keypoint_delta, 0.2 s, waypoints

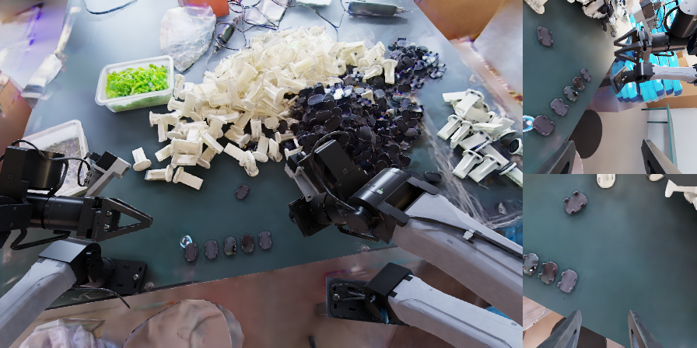R 68 529 199, -31 91 28, 86 14 49, 48. L -232 448 155, 92 39 1, 37 -85 -38, 62. Camera 632, -3 87 48, 100 4 0

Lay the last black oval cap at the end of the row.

R475501508496496523523500508 L500500500502497498498504501
